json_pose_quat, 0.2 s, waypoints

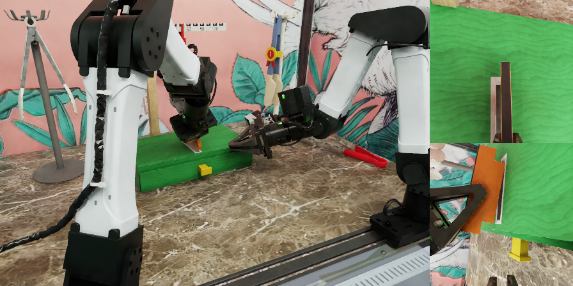R 341 -56 94, 46 83 -31, 9 -39 -92, 7. L 418 32 103, 65 -15 -75, 7 -97 25, 8. Camera -320 291 410, 84 -37 -38, -40 -91 0
{"right": {"position": [0.341, -0.056, 0.094], "rotation": [0.546, -0.803, 0.096, -0.220], "gripper": 0.007}, "left": {"position": [0.418, 0.032, 0.103], "rotation": [0.107, 0.931, 0.077, 0.340], "gripper": 0.008}}

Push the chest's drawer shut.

{"right": {"position": [0.341, -0.055, 0.094]}, "left": {"position": [0.417, 0.034, 0.099], "rotation": [0.100, 0.933, 0.077, 0.336], "gripper": 0.000}}
